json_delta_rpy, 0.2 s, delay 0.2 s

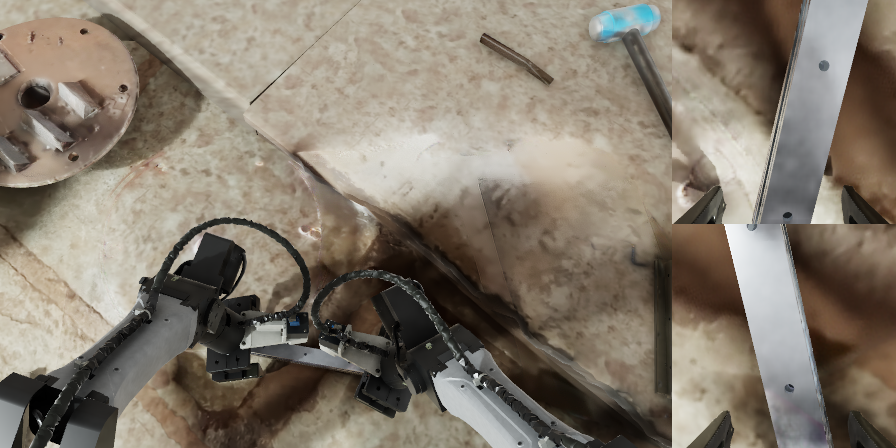R 190 -68 19, 2 36 -93, 92 -37 -12, 72. L 226 101 18, -7 -34 -94, -99 -6 9, 72. Camera 68 -16 904, 38 0 -93, 1 -100 0

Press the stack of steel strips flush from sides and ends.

{"right": {"position": {"x": -0.5, "y": 0.0, "z": 3.9}, "rotation": {"roll": -0.1, "pitch": -0.1, "yaw": 0.7}, "grip": 0.46}, "left": {"position": {"x": -0.5, "y": -0.1, "z": 3.5}, "rotation": {"roll": -0.1, "pitch": 0.1, "yaw": -0.6}, "grip": 0.46}}
